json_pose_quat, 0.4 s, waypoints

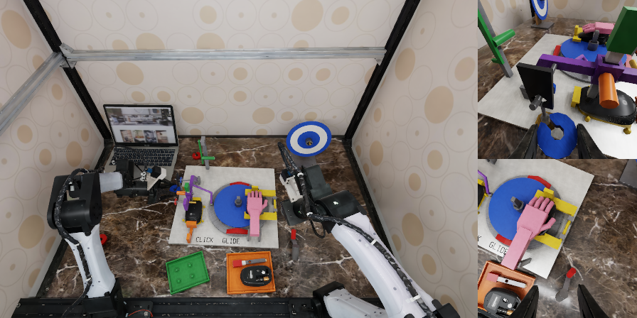R 242 -211 201, 46 19 -87, 37 -93 0, 42. L 402 195 66, 19 -91 -36, -98 -21 1, 41. Camera -135 -54 879, 65 0 -76, -1 -100 0
{"right": {"position": [0.242, -0.211, 0.201], "rotation": [0.049, -0.949, -0.183, -0.252], "gripper": 0.042}, "left": {"position": [0.402, 0.195, 0.066], "rotation": [0.358, 0.645, -0.516, 0.436], "gripper": 0.041}}

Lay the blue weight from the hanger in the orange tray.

{"left": {"position": [0.360, 0.229, 0.095], "rotation": [0.355, 0.647, -0.521, 0.429], "gripper": 0.036}}
